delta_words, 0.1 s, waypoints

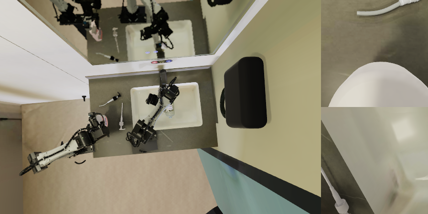R -58 1183 141, -50 86 2, 81 48 -33, 86. L -401 1177 13, -6 86 51, 99 -2 16, 51. Camera 1445, 0 100 10, 100 0 0

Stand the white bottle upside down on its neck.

R right 85 down 31 near 9 ccw 11 tipright 6 open 6 L left 6 down 23 near 7 tipnear 2 ccw 1 tipleft 2 close 11
